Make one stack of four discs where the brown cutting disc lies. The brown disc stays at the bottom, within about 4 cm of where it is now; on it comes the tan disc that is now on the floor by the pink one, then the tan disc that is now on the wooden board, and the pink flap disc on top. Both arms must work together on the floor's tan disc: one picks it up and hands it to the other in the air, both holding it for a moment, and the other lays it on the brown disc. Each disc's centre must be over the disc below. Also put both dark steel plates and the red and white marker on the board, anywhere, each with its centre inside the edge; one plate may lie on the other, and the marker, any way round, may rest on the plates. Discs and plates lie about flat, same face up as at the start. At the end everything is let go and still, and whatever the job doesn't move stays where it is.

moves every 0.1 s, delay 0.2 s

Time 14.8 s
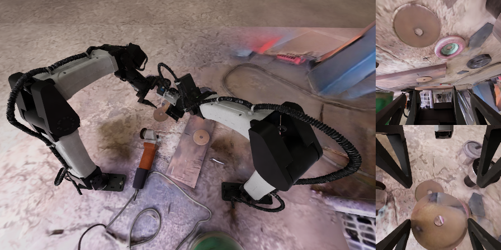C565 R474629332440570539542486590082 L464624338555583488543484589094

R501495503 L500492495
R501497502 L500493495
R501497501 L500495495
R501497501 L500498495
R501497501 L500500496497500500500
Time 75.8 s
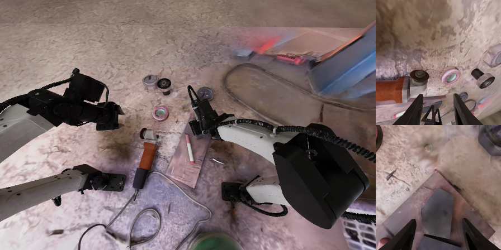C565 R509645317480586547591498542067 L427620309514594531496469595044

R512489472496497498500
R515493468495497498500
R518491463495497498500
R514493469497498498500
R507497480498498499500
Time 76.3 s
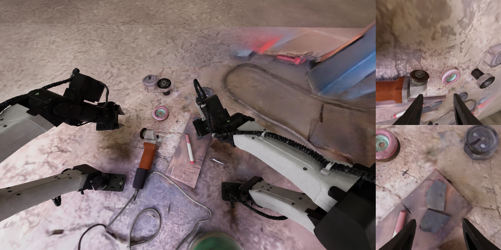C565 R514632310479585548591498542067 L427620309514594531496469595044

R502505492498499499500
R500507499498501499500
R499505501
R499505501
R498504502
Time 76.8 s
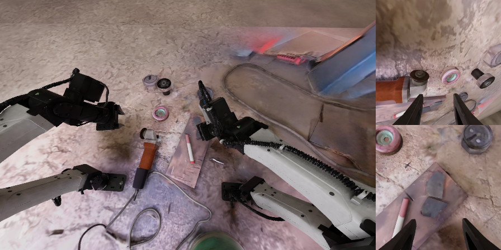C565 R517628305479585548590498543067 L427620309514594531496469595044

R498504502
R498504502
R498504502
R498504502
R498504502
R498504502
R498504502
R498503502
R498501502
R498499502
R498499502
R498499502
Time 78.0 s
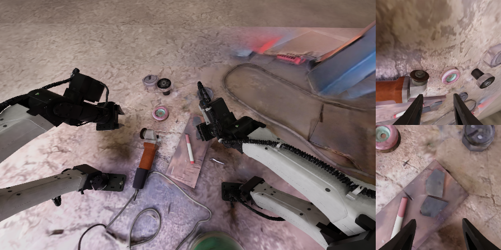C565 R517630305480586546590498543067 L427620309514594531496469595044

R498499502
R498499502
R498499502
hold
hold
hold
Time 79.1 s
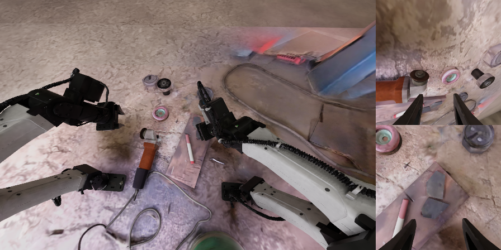C565 R516629305479586547591498542068 L427620309514594531496469595044

hold
hold
hold
hold
hold
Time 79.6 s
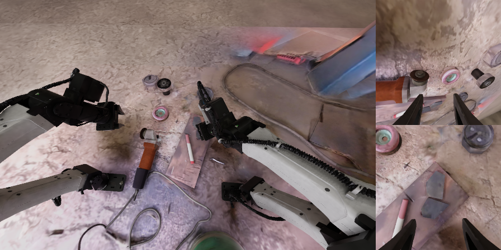C565 R516629305479586547591498542068 L427619309514594531496469595044

hold
hold
hold
hold
hold
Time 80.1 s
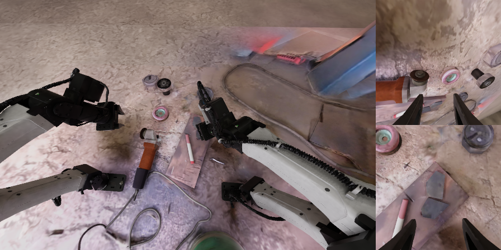C565 R516629305479586547591498542068 L427619309514594531496469595044

done
